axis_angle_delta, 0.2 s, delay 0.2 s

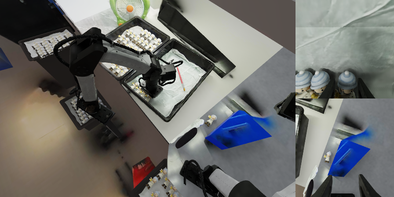R 272 -352 314, 46 1 -89, 0 -100 -1, 43. L 222 94 36, 0 1 -100, -19 -98 -1, 37. Camera -84 -76 715, 37 23 -90, 53 -85 0

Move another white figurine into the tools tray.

right position: 0.0 0.0 0.0; rotation: 0.20 -0.96 0.21 0.1; gripper: 4.2
left position: -0.1 0.0 0.2; rotation: 0.52 0.44 0.74 0.5; gripper: 0.0
